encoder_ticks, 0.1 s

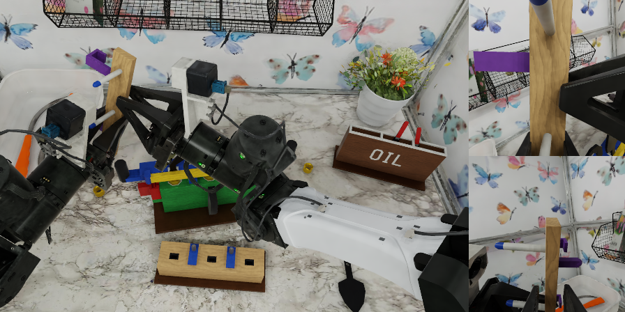R joints 44 104 67 55 -18 15, 345 102 354, 43 85 31, 90 -40 -16, 25. L joints -24 66 36 35 5 14, 348 137 313, 88 -47 9, -44 -86 -26, 26. Camera 1 -4 698, 59 -7 -80, -3 -100 6
2553,3231,2814,2669,1841,2221,25,1774,2797,2457,2448,2100,2207,26

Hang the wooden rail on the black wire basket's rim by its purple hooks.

2531,3170,2713,2710,1824,2231,27,1774,2797,2457,2448,2100,2207,0
